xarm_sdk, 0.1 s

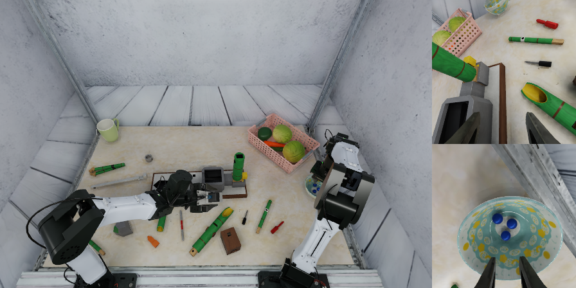R 341 -491 78, 2 -4 -100, -66 -75 2, 26. L 268 -59 109, 29 -80 -53, -89 -2 -45, 53. Camera -127 -64 881, 65 0 -76, -1 -100 0
right.set_servo_cartesian([340.6, -490.7, 77.6, 178.8, -2.4, -41.4])
right.set_gripper_position(237)
left.set_servo_cartesian([268.2, -59.4, 108.6, -140.0, -45.9, -119.7])
left.set_gripper_position(483)

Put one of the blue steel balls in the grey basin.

right.set_servo_cartesian([336.4, -487.5, 56.9, 180.1, -0.2, -40.2])
right.set_gripper_position(233)
left.set_servo_cartesian([268.2, -59.4, 108.6, -139.9, -46.0, -119.8])
left.set_gripper_position(481)
